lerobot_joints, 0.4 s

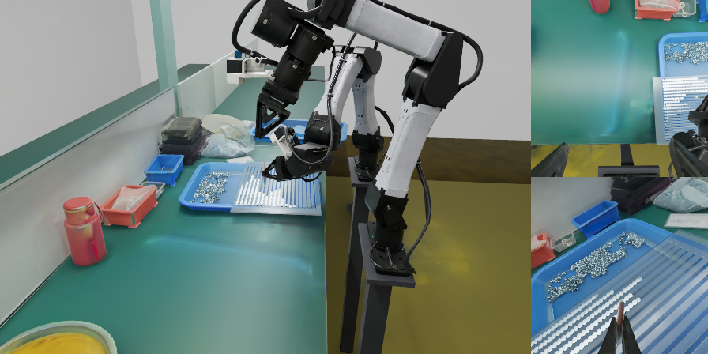R joints 60 111 60 -27 66 94, 307 -8 72, 83 -38 -40, -51 -82 -27, 3. L joints 13 77 98 -84 7 11, 275 274 302, 46 -1 -89, 0 -100 2, 92. Camera 173 1017 527, 12 -90 -41, -99 -13 0
{"right_j1.pos": 60.0, "right_j2.pos": 110.9, "right_j3.pos": 59.7, "right_j4.pos": -27.0, "right_j5.pos": 66.3, "right_j6.pos": 94.5, "right_grip.pos": 4, "left_j1.pos": 13.1, "left_j2.pos": 77.4, "left_j3.pos": 97.7, "left_j4.pos": -84.0, "left_j5.pos": 7.2, "left_j6.pos": 11.3, "left_grip.pos": 100}

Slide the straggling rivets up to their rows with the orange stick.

{"right_j1.pos": 61.8, "right_j2.pos": 112.4, "right_j3.pos": 63.6, "right_j4.pos": -27.5, "right_j5.pos": 65.8, "right_j6.pos": 94.2, "right_grip.pos": 0, "left_j1.pos": 13.1, "left_j2.pos": 77.4, "left_j3.pos": 97.7, "left_j4.pos": -84.0, "left_j5.pos": 7.2, "left_j6.pos": 11.3, "left_grip.pos": 100}
